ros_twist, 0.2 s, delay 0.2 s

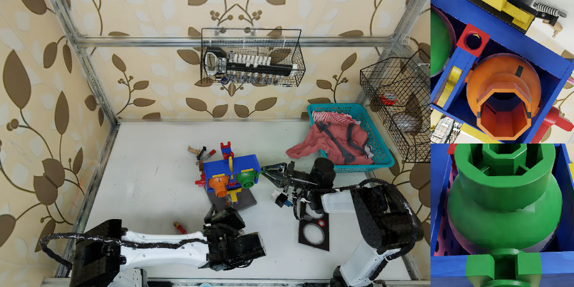R 353 -103 160, 33 94 -4, 9 1 100, 16. L 216 47 184, 94 6 -32, -22 84 -50, 46. Camera -120 54 893, 63 2 -78, 1 -100 -2

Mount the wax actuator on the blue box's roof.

right_twist: {linear: {x: 0.004, y: 0.000, z: 0.001}, angular: {x: 0.11, y: -0.48, z: 0.00}}
right_gripper: {position: 0.013}
left_twist: {linear: {x: 0.000, y: 0.000, z: 0.000}, angular: {x: 0.00, y: 0.00, z: 0.00}}
left_gripper: {position: 0.047}
